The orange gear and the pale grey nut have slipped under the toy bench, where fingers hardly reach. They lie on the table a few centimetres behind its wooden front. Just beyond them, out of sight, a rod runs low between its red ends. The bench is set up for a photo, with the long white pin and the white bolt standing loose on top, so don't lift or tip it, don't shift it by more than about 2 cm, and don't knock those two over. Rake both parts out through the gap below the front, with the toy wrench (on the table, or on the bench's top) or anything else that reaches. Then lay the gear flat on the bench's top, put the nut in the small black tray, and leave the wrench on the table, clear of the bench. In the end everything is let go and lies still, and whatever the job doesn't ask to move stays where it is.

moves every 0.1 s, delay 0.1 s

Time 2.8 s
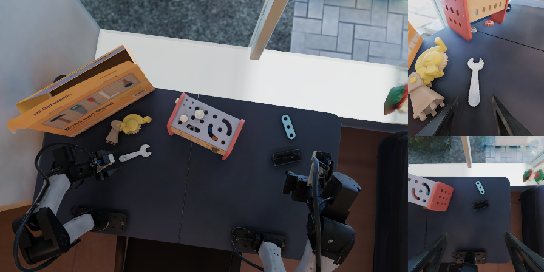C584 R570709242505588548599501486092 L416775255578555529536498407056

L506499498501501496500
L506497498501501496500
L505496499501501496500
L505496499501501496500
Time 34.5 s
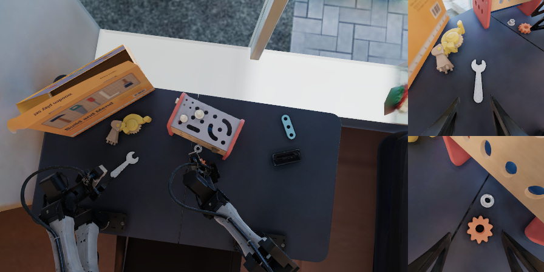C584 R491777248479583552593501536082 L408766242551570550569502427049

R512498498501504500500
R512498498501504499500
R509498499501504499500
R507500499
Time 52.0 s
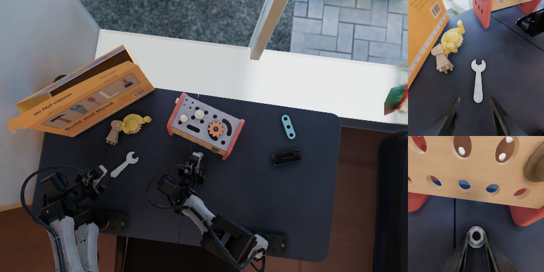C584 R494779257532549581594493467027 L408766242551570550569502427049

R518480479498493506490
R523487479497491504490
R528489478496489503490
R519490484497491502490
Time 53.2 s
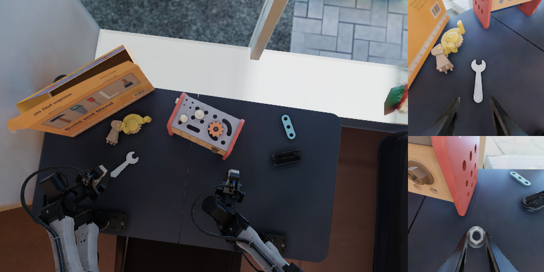C584 R526770241517558580598498481027 L408766242551570550569502427049

R528497507495483500490
R526499510494481499490
R511499507496481499490
R508497509497479500490
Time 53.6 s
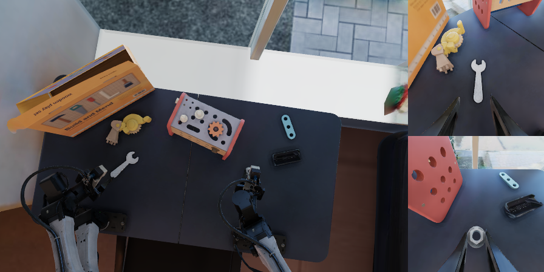C584 R541769243514562577599498484027 L408766242551570550569502427049

R513497512497479501490
R520494515498480502490
R507490515501479502490
R506483520503478502490
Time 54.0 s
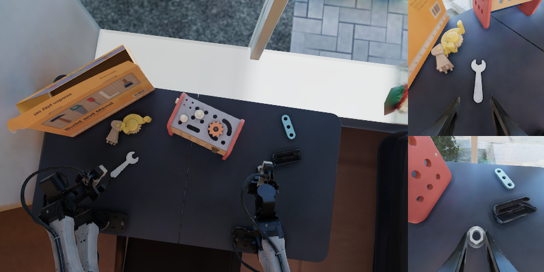C584 R553772245509568572599497490027 L408766242551570550569502427049

R512479525505479502490
R521477528505480501490
R512478523506481501490
R513479523506481500490
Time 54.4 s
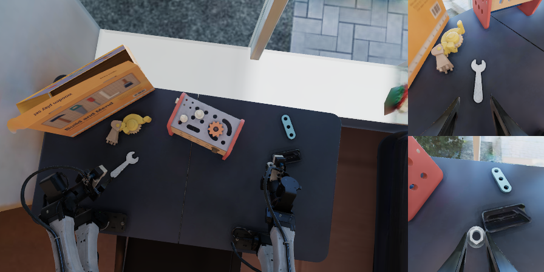C584 R562772249501572569600500498026 L408766242551570550569502427049

R515480522505481500476
R520480523505483500476
R516479522506484500477
R507480518508486499490
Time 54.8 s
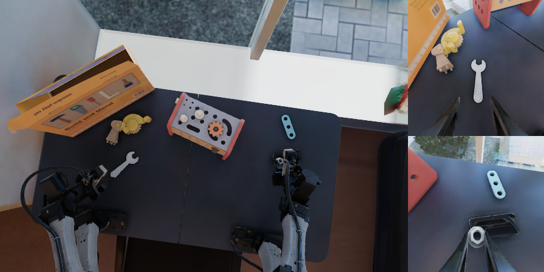C584 R571772253494575566600502507025 L408766242551570550569502427049

R504484516508487499490
R504488514507489499490
R506490514506490499490
R505489513507491499490
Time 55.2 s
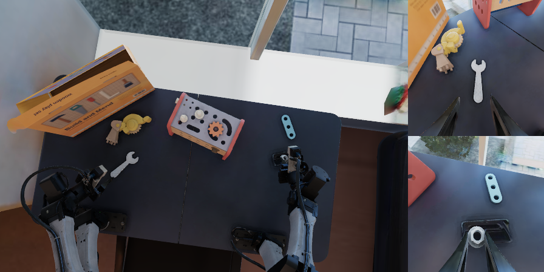C584 R574772255489575566599502513025 L408766242551570550569502427049

R504488513507492499490
R504487513507492500490
R505486514507493500490
R505487513507493499490
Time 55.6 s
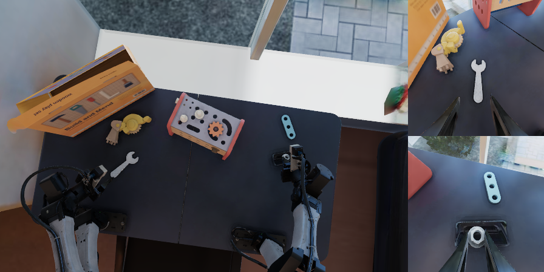C584 R577774256487575565599503516025 L408766242551570550569502427049

R502487512507493499490
R500486511507494500490
R499484511507494500490
R499484511507495500490
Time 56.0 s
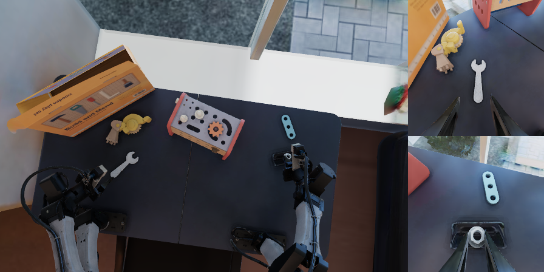C584 R578775257486575564598503517025 L408766242551570550569502427049

R498484510507495499490
R498485509507495500490
R498486508506496499490
R499489506505497499490
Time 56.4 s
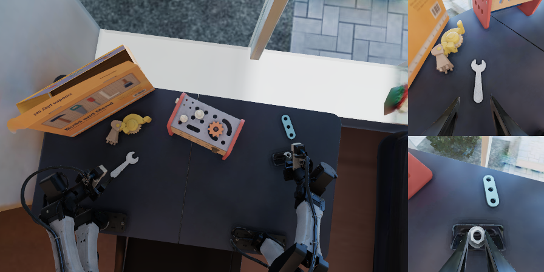C584 R578773258484574566598503520025 L408766242551570550569502427049

R500492504503498499490
R500494503
R501495502
R501497501
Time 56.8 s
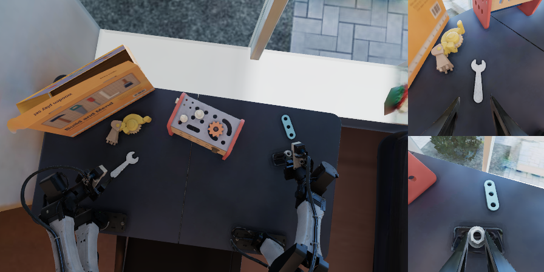C584 R577771259483572567597502522025 L408766242551570550569502427049

hold
hold
hold
R502506496500502500490
R503510494500503500490
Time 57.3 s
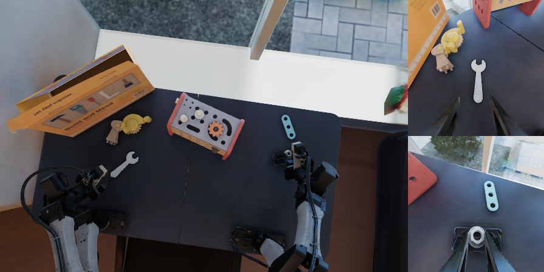C584 R578771260483571568597501522025 L408766242551570550569502427049

R502516489499504501490
R497522484496504502490
R495523485495503503490
R496522488495502503490
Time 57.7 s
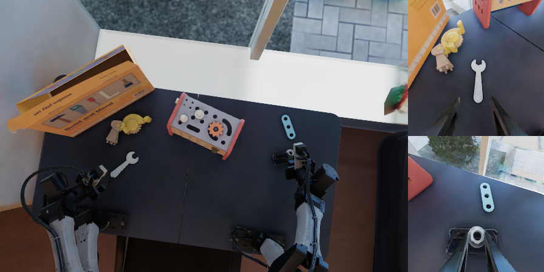C584 R579771260486569571598498521025 L408766242551570550569502427049

R497522489495502503490
R496526488494502503490
R495530487494502504490
R494528487493502504490
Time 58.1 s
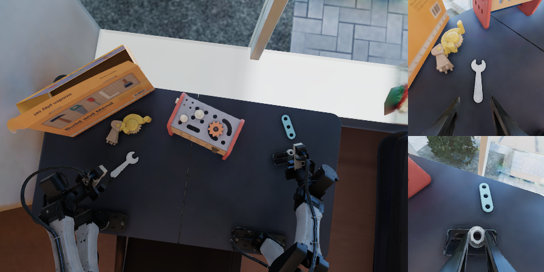C584 R580772260487568573598496521025 L408766242551570550569502427049

R494524487493502504490
R494521488494502504490
R495520488494502504490
R494521488493502504490
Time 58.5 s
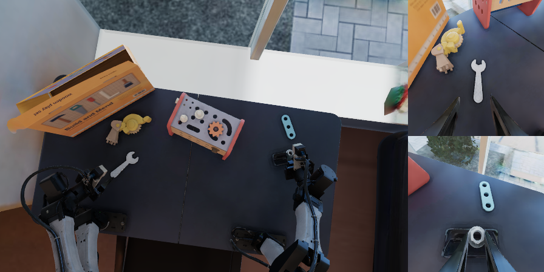C584 R580773260487568573598496520025 L408766242551570550569502427049

R494520488493502504490
R496517490494502503490
R498510493496502502490
R498508495497501502490
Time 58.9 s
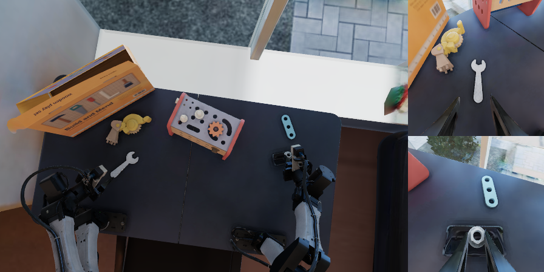C584 R579776258486570570598499520025 L408766242551570550569502427049

R499508495497501501490
R499507495497501501490
R499507496
R499503498
